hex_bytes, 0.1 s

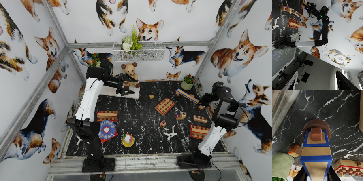R 523 794 551, -18 94 29, -67 10 -74, 31. L -13 465 430, 96 26 -7, 26 -90 33, 67. Camera 884, 0 76 65, 100 0 0

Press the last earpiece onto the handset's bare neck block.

7FF7FA7FB7FF809803FFF7FB7FE8098037F780142B
